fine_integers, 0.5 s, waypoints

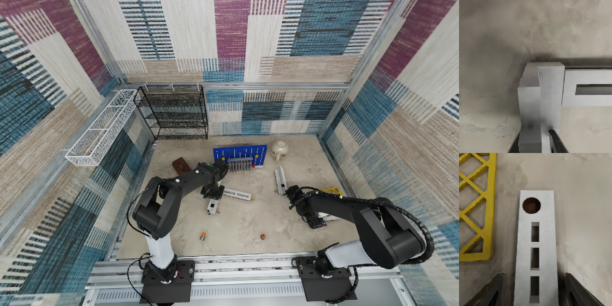R 190 -357 17, 7 -65 -76, -100 -9 -1, 63. L 296 134 29, 1 0 -100, -28 -96 0, 26. Camera -46 56 799, 63 -1 -77, -3 -100 -1
18998,-35734,1737,19066,-17400,7128,6310,29634,13440,2903,31088,-4381,184,2606

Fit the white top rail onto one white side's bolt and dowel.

18776,-35651,1528,19053,-17420,7067,6414,29529,13616,2203,31178,-4200,156,2676
